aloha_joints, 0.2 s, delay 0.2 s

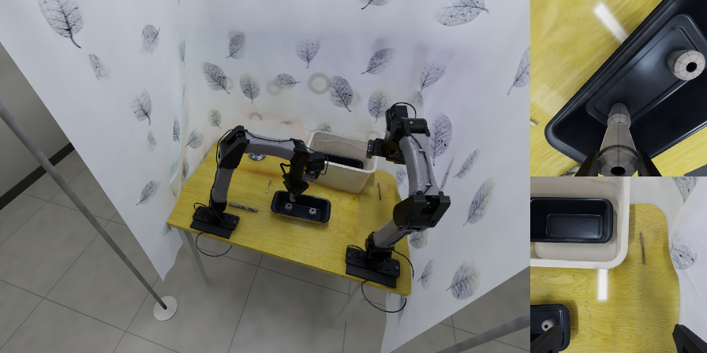R joints 16 77 99 -85 8 13, 269 -272 309, 45 0 -89, 2 -100 1, 92. L joints -62 105 86 -70 1 -21, 160 28 108, 0 0 -100, -67 -74 0, 33. Camera -570 -74 998, 65 21 -73, 31 -95 0
[-1.091, 1.838, 1.504, -1.228, 0.012, -0.359, 0.35, 0.278, 1.339, 1.725, -1.490, 0.133, 0.232, 1.00]

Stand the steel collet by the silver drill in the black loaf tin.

[-1.160, 1.968, 1.570, -1.122, 0.010, -0.299, 0.00, 0.278, 1.339, 1.725, -1.490, 0.133, 0.232, 1.00]
